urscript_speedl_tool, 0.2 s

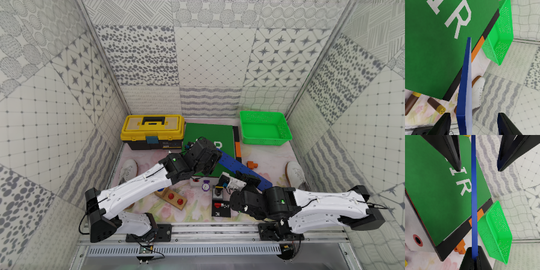R 159 618 300, -19 41 89, 41 -79 46, 5. L 74 602 366, 56 61 56, 42 -79 45, 50. Camera 886, 2 77 63, 100 -2 0

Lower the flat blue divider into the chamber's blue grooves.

speedl(in_tool([0.000, 0.000, 0.000, 0.00, 0.00, 0.00]), a=5) # right
rq_move(255) # right
speedl(in_tool([0.001, 0.000, -0.063, -0.01, 0.00, -0.01]), a=5) # left
rq_move(113) # left
